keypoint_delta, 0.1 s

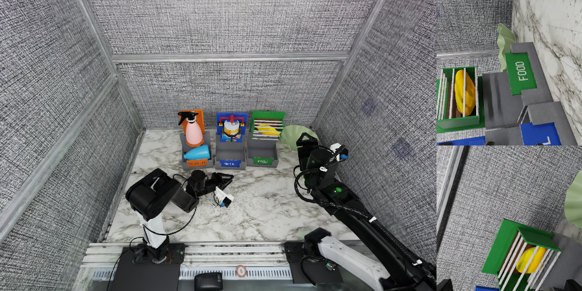R 330 522 465, 21 12 97, 36 91 -19, 79. L 46 745 445, 87 19 45, -19 98 -5, 28. Camera 856, -1 75 66, 100 2 0

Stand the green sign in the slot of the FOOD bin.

R500500500498495501501503499 L500500500499505500501496500
